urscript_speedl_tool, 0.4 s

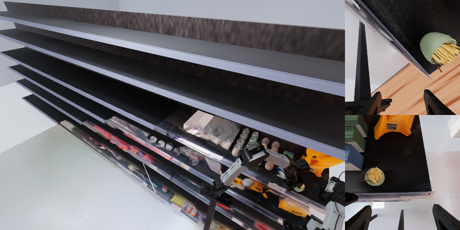R 861 948 536, 42 70 57, 80 0 -59, 85. L 763 1011 605, 44 88 -19, 87 -36 34, 60. Camera 1094, 0 59 81, 100 0 0

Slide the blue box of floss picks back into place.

speedl(in_tool([0.000, 0.000, 0.000, 0.00, 0.00, 0.00]), a=5) # right
rq_move(17) # right
speedl(in_tool([0.000, 0.001, 0.000, 0.00, -0.01, 0.00]), a=5) # left
rq_move(88) # left
